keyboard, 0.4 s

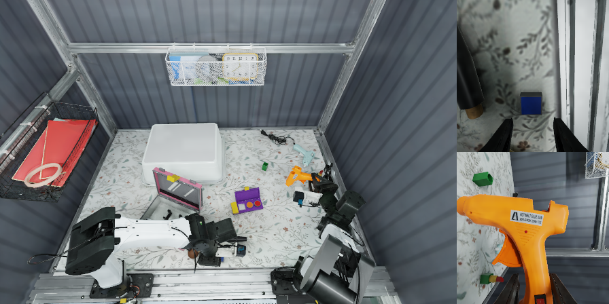R 318 704 451, -21 15 97, 9 -98 18, 29. L -49 831 210, 18 98 -3, -10 -1 -99, 42. Camera 867, -1 77 64, 100 1 0

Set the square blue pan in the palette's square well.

R> x29 L> d1 f9
